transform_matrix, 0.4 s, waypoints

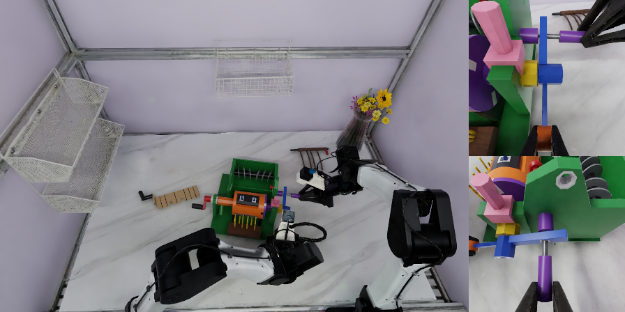R 352 -182 102, 13 71 -69, 98 -18 0, 13. L 250 -106 67, 85 -16 -50, -18 -98 1, 13. Camera -116 60 878, 64 -2 -77, -2 -100 0
right matrix: 0.120 0.984 0.133 0.352 0.678 -0.179 0.713 -0.182 0.725 0.004 -0.689 0.102; gripper: 0.013
left matrix: 0.493 -0.181 0.851 0.250 -0.084 -0.983 -0.161 -0.106 0.866 0.008 -0.500 0.067; gripper: 0.013

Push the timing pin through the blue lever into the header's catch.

right matrix: 0.119 0.984 0.132 0.353 0.687 -0.177 0.705 -0.173 0.717 0.007 -0.697 0.102; gripper: 0.000
left gripper: 0.010
